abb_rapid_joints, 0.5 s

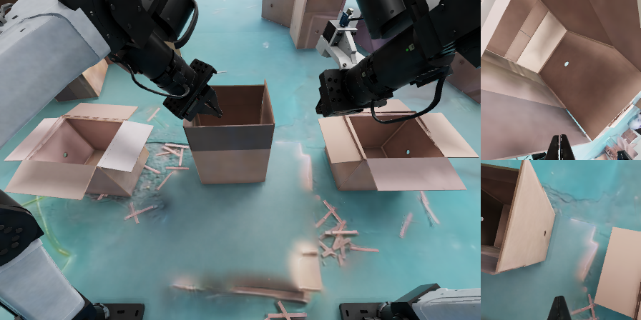R joints 23 90 102 -71 -2 10, 344 -159 282, 46 24 -86, 27 -95 -13, 0. L joints -29 111 123 -76 20 -75, 362 46 261, 19 -49 -85, 61 -62 49, 3. Camera 37 -7 554, 57 1 -82, 0 -100 -2
T_ROB_R: MoveAbsJ [22.7,90.4,102.1,-70.6,-2.2,9.5], vmax, fine, tool0;
T_ROB_R: g_MoveTo 0.0;
T_ROB_L: MoveAbsJ [-29.1,111.2,122.7,-76.2,20.0,-75.0], vmax, fine, tool0;
T_ROB_L: g_MoveTo 3.4;

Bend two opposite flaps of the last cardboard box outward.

T_ROB_R: MoveAbsJ [31.3,97.1,106.3,-65.4,-5.4,14.8], vmax, fine, tool0;
T_ROB_R: g_MoveTo 0.5;
T_ROB_L: MoveAbsJ [-31.1,104.3,115.9,-70.1,13.5,-64.5], vmax, fine, tool0;
T_ROB_L: g_MoveTo 0.0;
